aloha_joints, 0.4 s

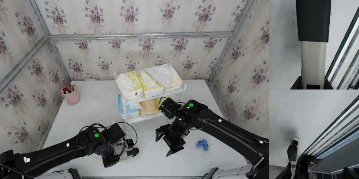R joints 42 80 69 -75 -24 103, 134 -93 174, -21 35 -91, -87 -50 1, 73. L joints -52 67 43 -56 6 15, 111 129 87, 2 -20 -98, -93 -37 6, 26. Camera -115 23 807, 69 2 -73, 1 -100 -1
[-0.914, 1.174, 0.754, -0.978, 0.112, 0.256, 0.28, 0.726, 1.389, 1.205, -1.308, -0.413, 1.790, 0.78]

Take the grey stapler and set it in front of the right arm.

[-1.191, 1.213, 0.789, -0.751, -0.044, -0.193, 0.00, 0.726, 1.389, 1.205, -1.308, -0.413, 1.790, 0.78]
